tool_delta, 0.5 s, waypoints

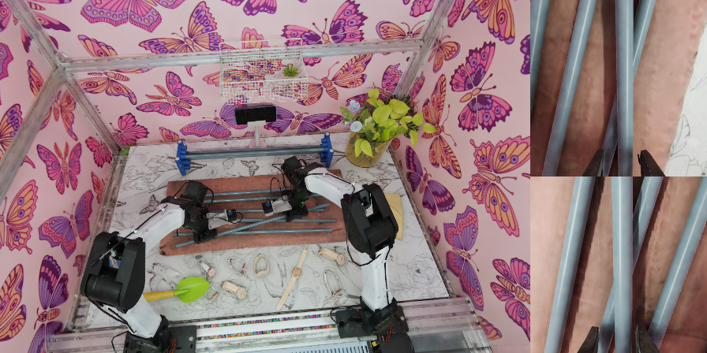R 64 912 457, -28 96 -8, -28 0 96, 29. L -185 902 388, 28 95 11, 27 3 -96, 29. Camera 943, -1 83 56, 100 1 0

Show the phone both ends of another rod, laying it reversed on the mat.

R500502502499501499471 L495502511498499498471
